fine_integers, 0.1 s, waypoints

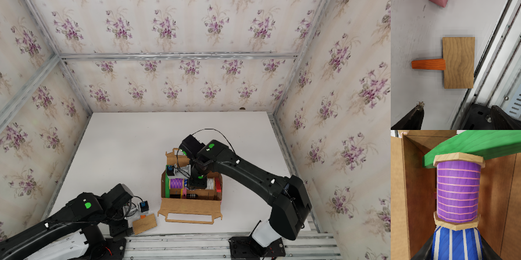R 198 -52 164, 4 28 -96, 100 -2 3, 42. L 77 188 78, 8 -24 -97, -93 -36 1, 80. Camera -141 -57 885, 65 -1 -76, -1 -100 1
19821,-5180,16360,-20989,-20695,-3350,4243,7715,18768,7761,24560,-16818,3050,7952

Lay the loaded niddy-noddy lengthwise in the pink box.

20023,-5014,13630,-20956,-20662,-3466,0,7982,18165,5857,24787,-16679,2987,8080
